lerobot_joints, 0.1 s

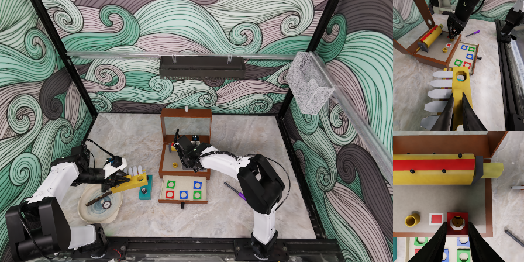R joints 45 106 75 -38 19 43, 334 -49 95, 47 1 -88, -2 -100 -2, 36. L joints 16 73 46 -60 54 86, 223 221 156, 24 -79 -57, -96 -29 1, 14. Camera -172 -52 900, 66 0 -75, 0 -100 1
{"right_j1.pos": 45.2, "right_j2.pos": 106.0, "right_j3.pos": 75.3, "right_j4.pos": -38.3, "right_j5.pos": 18.8, "right_j6.pos": 43.1, "right_grip.pos": 38, "left_j1.pos": 15.8, "left_j2.pos": 73.3, "left_j3.pos": 45.9, "left_j4.pos": -60.5, "left_j5.pos": 54.4, "left_j6.pos": 86.4, "left_grip.pos": 15}

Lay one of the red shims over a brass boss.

{"right_j1.pos": 45.3, "right_j2.pos": 106.5, "right_j3.pos": 75.3, "right_j4.pos": -38.5, "right_j5.pos": 18.8, "right_j6.pos": 43.2, "right_grip.pos": 26, "left_j1.pos": 15.8, "left_j2.pos": 73.3, "left_j3.pos": 45.9, "left_j4.pos": -60.5, "left_j5.pos": 54.4, "left_j6.pos": 86.4, "left_grip.pos": 0}
